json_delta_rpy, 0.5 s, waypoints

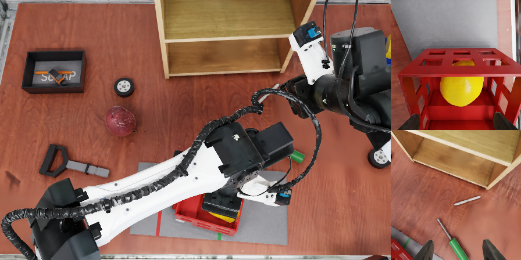R 360 -173 250, 58 27 -77, 42 -91 0, 50. L 184 -41 131, 0 -3 -100, -96 27 -1, 74. Camera 22 22 855, 37 0 -93, 0 -100 0

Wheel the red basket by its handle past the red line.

{"right": {"position": {"x": 0.1, "y": 0.0, "z": 0.1}, "grip": 0.54}, "left": {"position": {"x": -8.4, "y": 42.5, "z": 110.9}, "rotation": {"roll": -14.2, "pitch": -3.2, "yaw": 27.6}, "grip": 0.47}}
